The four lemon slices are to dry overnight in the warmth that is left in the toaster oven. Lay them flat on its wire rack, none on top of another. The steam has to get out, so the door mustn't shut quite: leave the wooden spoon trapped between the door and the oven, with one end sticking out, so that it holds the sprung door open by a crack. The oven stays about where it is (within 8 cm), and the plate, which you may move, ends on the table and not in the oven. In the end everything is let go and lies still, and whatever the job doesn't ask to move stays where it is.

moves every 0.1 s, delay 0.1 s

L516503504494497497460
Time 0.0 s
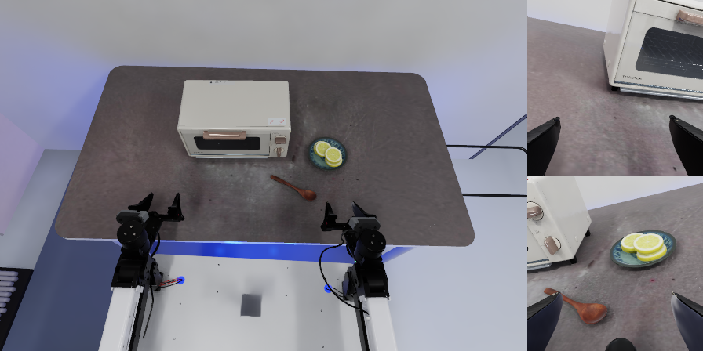C563 R564703332482524595595528511088 L428703338516521596597477489088

L531505508488494493460
L545500514483486489460
L557490521482481484471
L567491525480479481483
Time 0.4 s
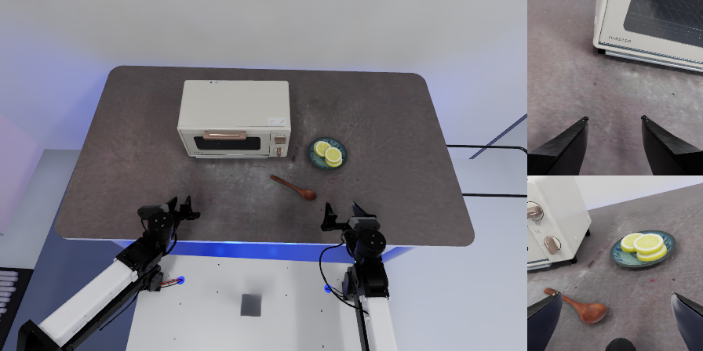C563 R564703332482524595595528511088 L444711339513545588596473500038

L569498524478478480494
L570503521475480480500
L570507518473481482500
L572508516472482482500
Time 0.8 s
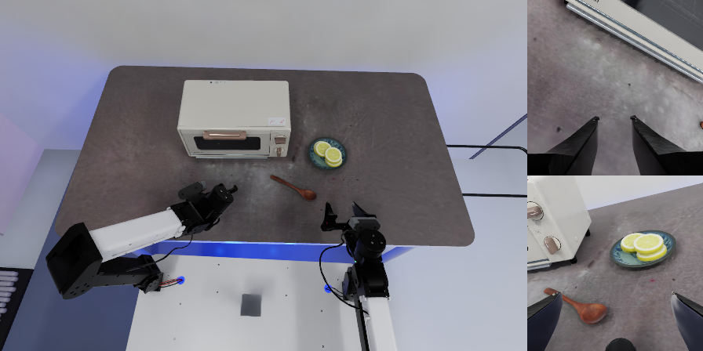C563 R564703332482524595595528511088 L471711346505569572585459533027

L572510515471483483500
L571510514470484484500
L571510514470484484500
L567510512471485485500
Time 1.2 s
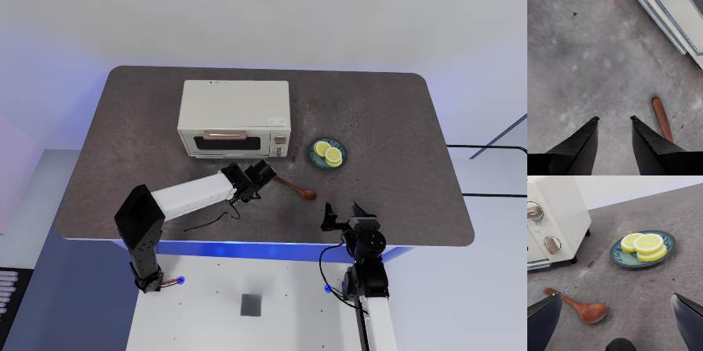C563 R564703332482524595595528511088 L501715352510590543567462564027

L563510512472485487500
L548509508477489491500
L534508504482491494500
L515504501490495498500
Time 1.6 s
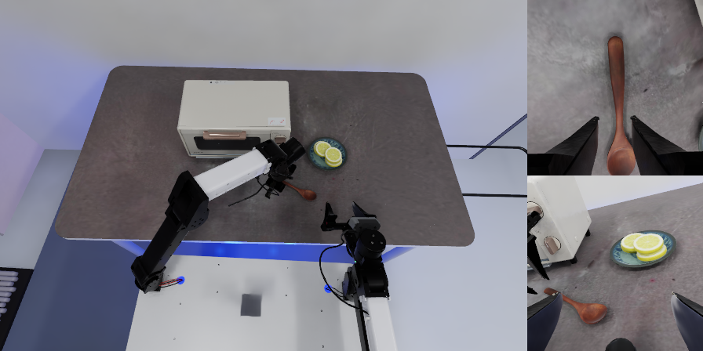C563 R564703332482524595595528511088 L525718356521596516550475583027

L503502499496497500500
hold
hold
hold
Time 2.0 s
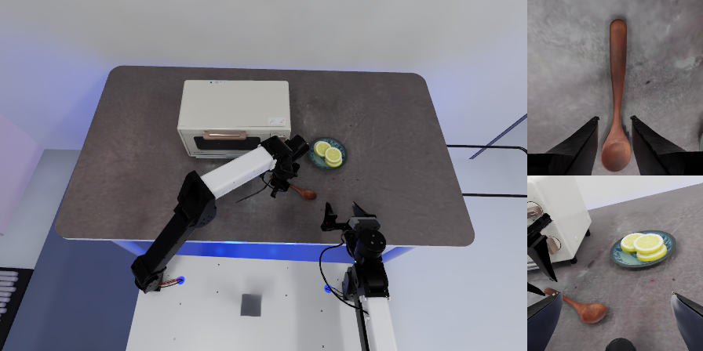C563 R564703332482524595595528511088 L527719356521597510547480586027

hold
hold
hold
L499502501
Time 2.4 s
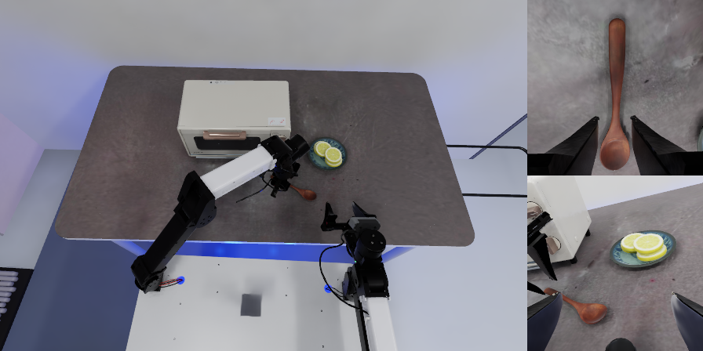C563 R564703332482524595595528511088 L527719356522597511547480586027

L499502501
hold
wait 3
L500510503500501500500
L500520506500502500500
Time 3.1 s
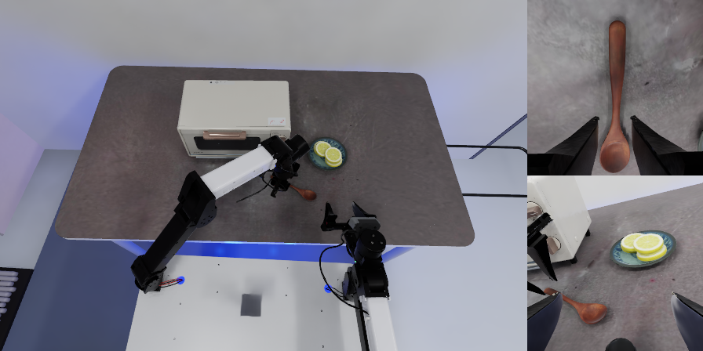C563 R564703332482524595595528511088 L527719356521597511547480586027

L500527507
L501526506500503500500
L502519504
L503514502
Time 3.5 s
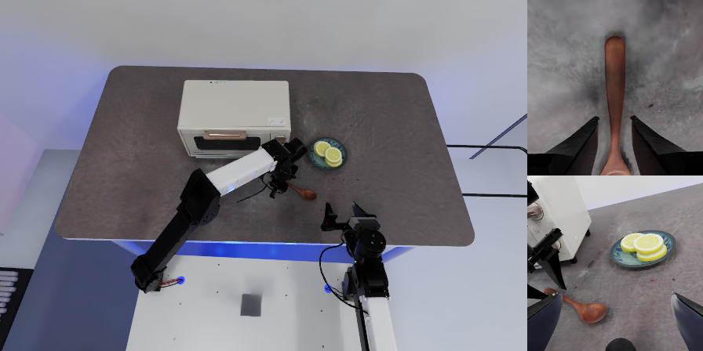C563 R564703332482524595595528511088 L526728359520597511548480586027

L502508500
L501504499
L501504499
L501504499
L501503499
L501504499
L501503499
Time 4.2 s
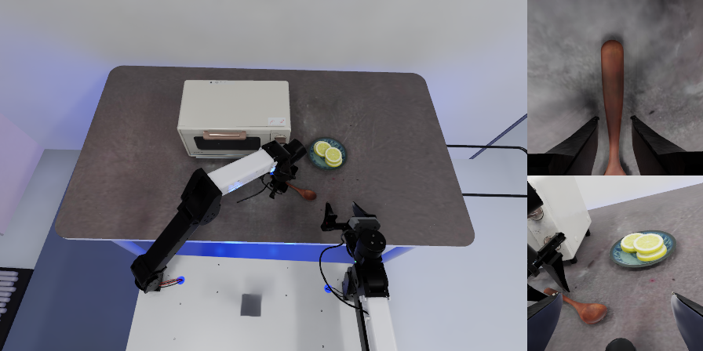C563 R564703332482524595595528511088 L527730360521597511549480585027

L501503499
L501503499
L501503500
L501503500
L500503500
L500503500
L500502500
L500502500
L500502500
L500502499
R500500500500500500460 L500502500500500500473
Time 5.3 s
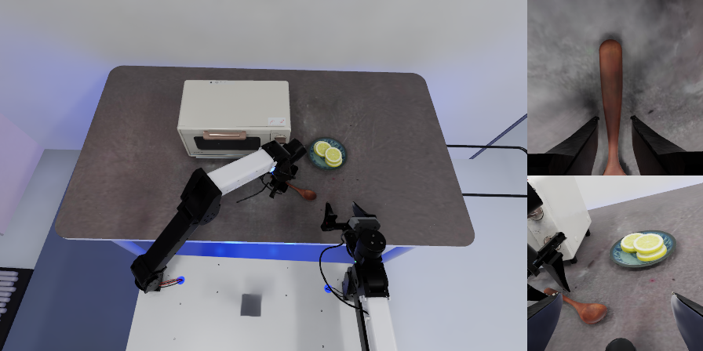C563 R564703332482524595595528511088 L527730360522597511549480585027

R500500500500500500460 L500502500500500500473
R500500500500500500471 L499501500500500501487
R500500500500500500490 L498500500500500501490
L499491491500500501490
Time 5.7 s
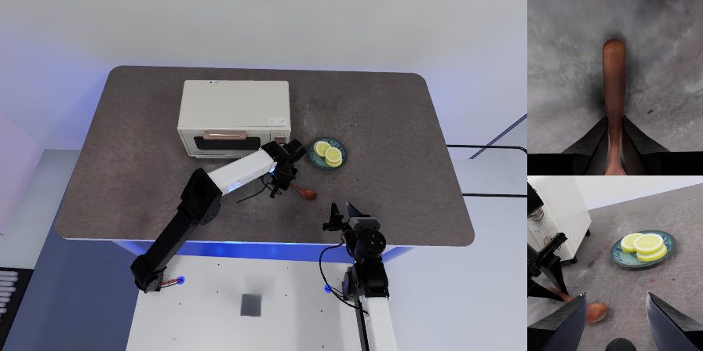C563 R564703332482524595595528511046 L527730360523597511549479585011

L499481483500500501490
R487495506500495494500 L480471481507504505490
R473490513499491487500 L462461485514508508490
R456477523502485478500 L446456500523512510490
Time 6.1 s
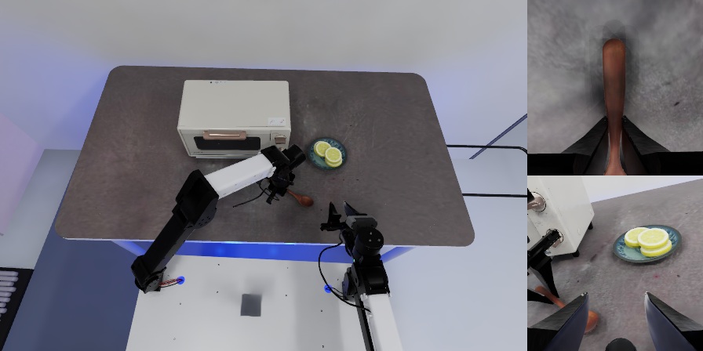C563 R560705333478528593596524515045 L522727353517598513553480582011

R447468530504481472500 L438459508527514511490
R441466533504479470500 L435463510527515512490
R439469533503478469500 L436462511527516512490
R439473531502478468500 L438461512528516512490
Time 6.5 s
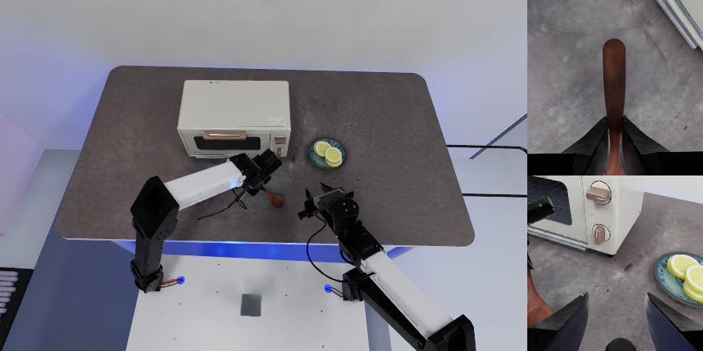C563 R539695344466539585591492540045 L497716354508592538570468563011

R439476530501477467500 L437460513528516512490
R440478528500477467500 L438459514528517513490
R440479528499477467500 L438459515528517513490
R441481527498477466500 L439458516528517513490
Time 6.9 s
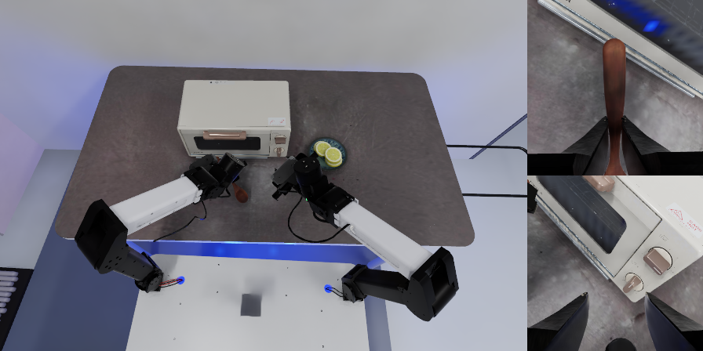C563 R515684358460555574565459565045 L472706358505577564586464536011

R441483527498477465500 L439458516529517513490
R446486523497478467500 L442457516529518513490
R450489521497479468500 L443456516529519514490
R464494515497483474500 L445455517529520514490
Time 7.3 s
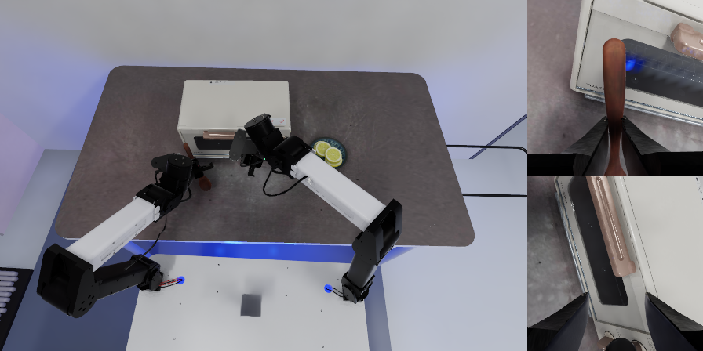C563 R491674371466571562524443578045 L446696364508555583595471510011

R474500509497487479500 L445454517529520514490
R490504502497493487500 L451455516528519514490
R499508497497497493500 L455455515527519514490
R502506498498499497500 L468463511522516512490
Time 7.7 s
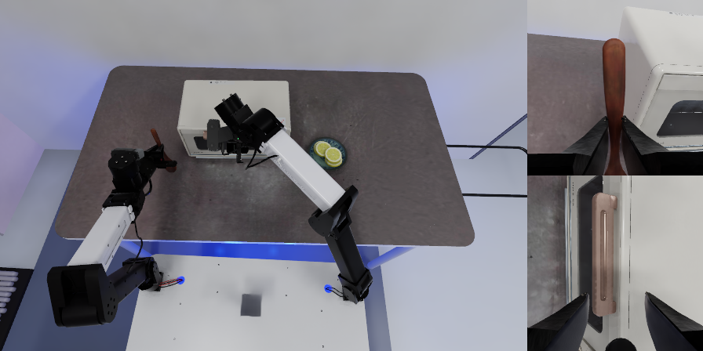C563 R482672375473578556500442581045 L422686372519531593598486485011

R499504500 L478466508519513510490
R499505500 L493471504514509506490
R499505500 L501478501509505503490
R499504500 L504482499505503502490
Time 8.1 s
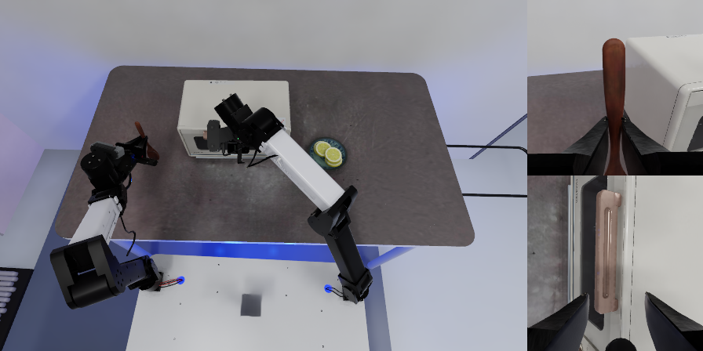C563 R482672375474579555498442582045 L413680376527518595596496473011

R500502500 L503484499504502502490
R500501500 L503485499504502501490
L503484499505502501490
L503488499504501501490
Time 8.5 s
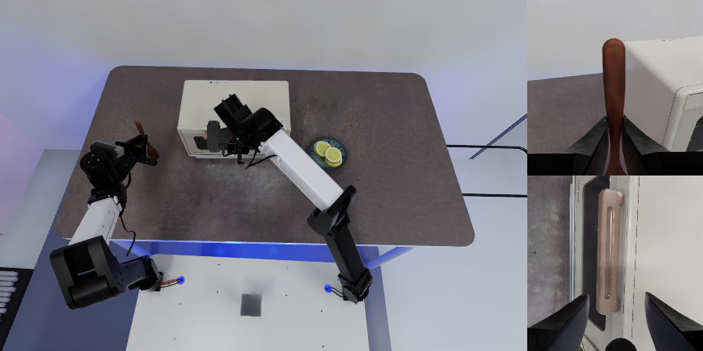C563 R482673375474579555498443582045 L414679376529516594596498471011

L502492500
L500496500
hold
hold
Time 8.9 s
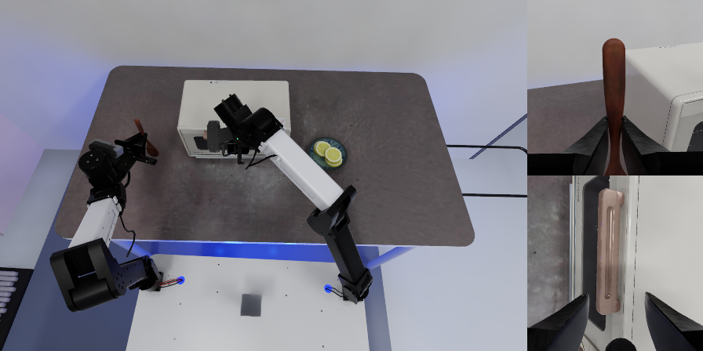C563 R482673375474579555498443582045 L414676376529514595596499471011

hold
R498505512
R496509525500501500500
R497518526
R500525518
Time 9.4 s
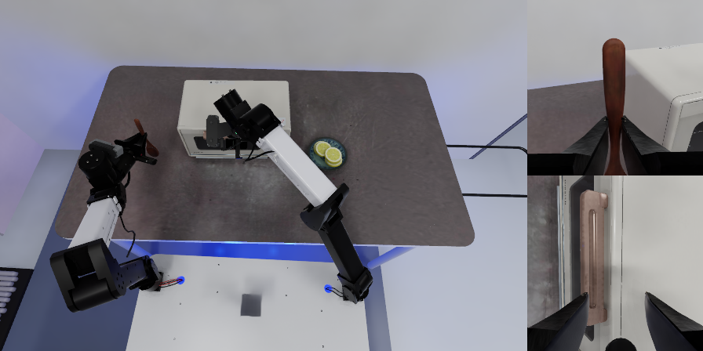C563 R481675381474579556501442582045 L414676375529514595596499471011

R498521508
R497518503
R498514489498499500500
R498516479496499499500
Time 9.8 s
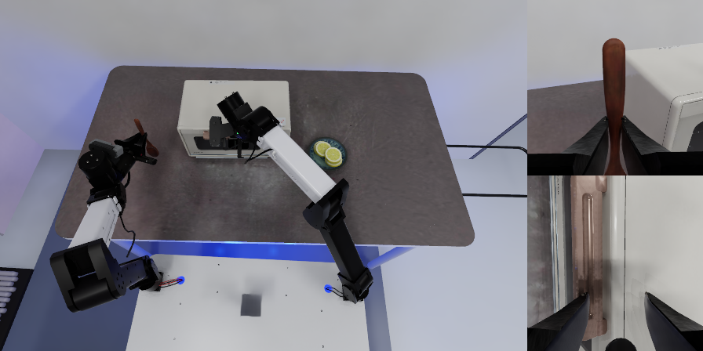C563 R482681385474578557501441581044 L414676375529514595596499471011

R499522469493498498500
R499527461489497497500
R499533458487497497500
R499537457486498497500
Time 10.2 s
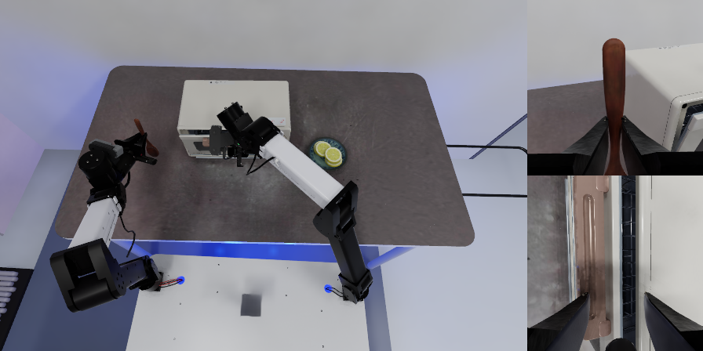C563 R482683377474579556503443582044 L414676375529514595596499471011

R500539456488498497500
R500540458491498498500
R501535464495499499500
R501527468
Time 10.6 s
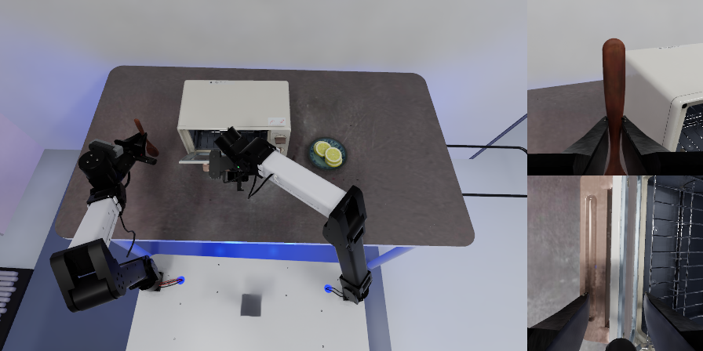C563 R482696360475586545499454589044 L414676375529514595596499471011

R501523474504501501500
R498523477508501502500
R498527482509501502500
R498529484509500501500
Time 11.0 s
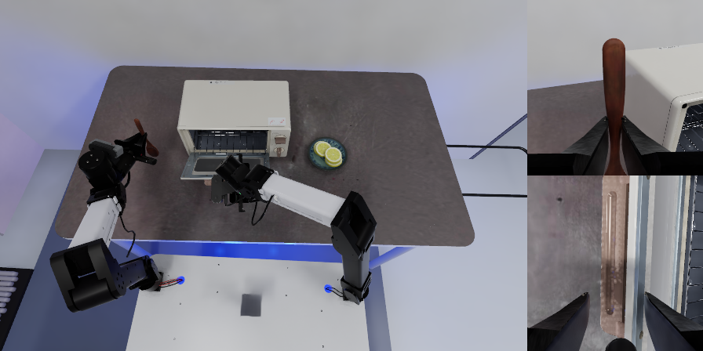C563 R483708350476584548499450587044 L414676375529514595596499471011

R504517488508500502500
R511505491508500502500
R521484504506508514500
R528471515504515524500
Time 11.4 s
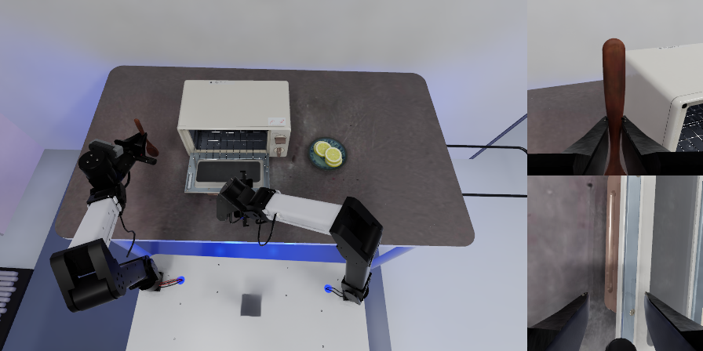C563 R487715344474580554500444583044 L414676375529514595596499471011

R528468524502522535500
R524473526502525541500
R521477525501525541500
R519476525501524540500
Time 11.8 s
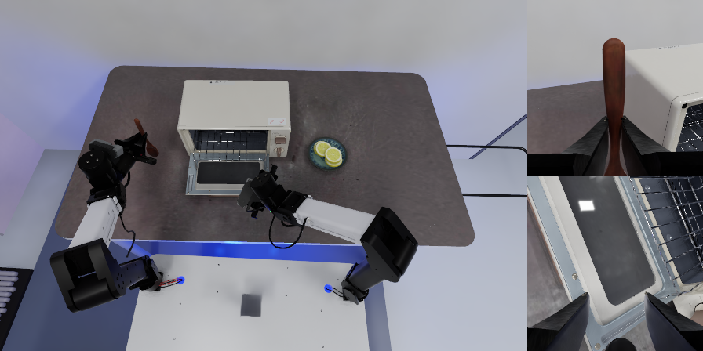C563 R499707352463564567545449574044 L414676375529514595596499471011

R514477520502518533500
R510482514502514525500
R504487508502507514500
R501491504501503506500
